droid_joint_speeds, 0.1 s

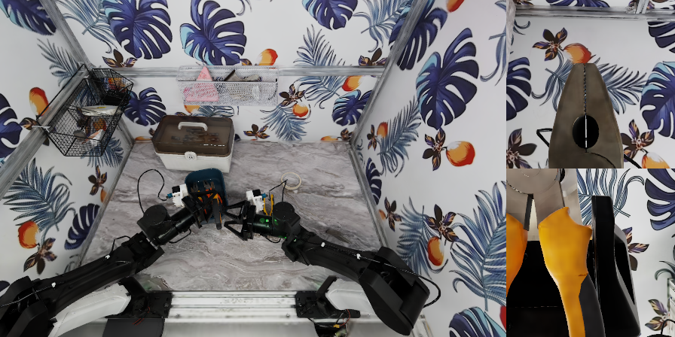R joints 45 71 27 41 -33 90, 201 17 228, 21 98 -5, -5 -4 -100, 85. L joints -39 58 24 32 7 -91, 262 58 246, 69 -72 -4, 4 -1 100, 47. Camera -119 -64 882, 62 0 -79, 0 -100 0

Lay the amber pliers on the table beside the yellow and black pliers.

[0.05, 0.01, -0.04, 0.06, 0.05, 0.01, 0.09, 0.02, -0.01, -0.01, 0.00, 0.05, 0.01, 1.00]
